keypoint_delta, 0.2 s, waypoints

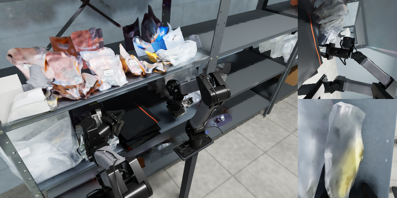R 146 834 933, -4 95 32, 47 30 -83, 38. L -125 641 697, 61 0 79, 12 -99 -9, 69. Camera 856, 0 61 79, 100 0 0

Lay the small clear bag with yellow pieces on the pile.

R500500500518512468482489532 L500500500499496501499505501
